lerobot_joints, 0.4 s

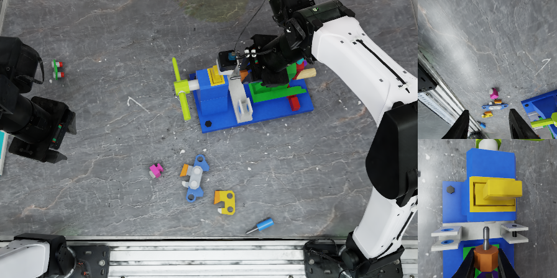R joints 21 114 93 -53 -25 -80, 385 -86 117, 7 48 -88, 96 19 19, 25. L joints -5 76 69 -84 9 -78, 211 264 174, 0 -16 -99, 96 -28 4, 47. Camera 3 6 815, 32 -1 -95, -1 -100 1
{"right_j1.pos": 20.9, "right_j2.pos": 113.6, "right_j3.pos": 92.5, "right_j4.pos": -53.3, "right_j5.pos": -24.6, "right_j6.pos": -79.8, "right_grip.pos": 26, "left_j1.pos": -4.6, "left_j2.pos": 75.7, "left_j3.pos": 69.3, "left_j4.pos": -83.6, "left_j5.pos": 8.5, "left_j6.pos": -78.4, "left_grip.pos": 50}

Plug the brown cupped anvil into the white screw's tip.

{"right_j1.pos": 20.8, "right_j2.pos": 112.5, "right_j3.pos": 90.0, "right_j4.pos": -49.7, "right_j5.pos": -25.0, "right_j6.pos": -81.1, "right_grip.pos": 0, "left_j1.pos": -4.6, "left_j2.pos": 75.7, "left_j3.pos": 69.3, "left_j4.pos": -83.6, "left_j5.pos": 8.5, "left_j6.pos": -78.4, "left_grip.pos": 50}
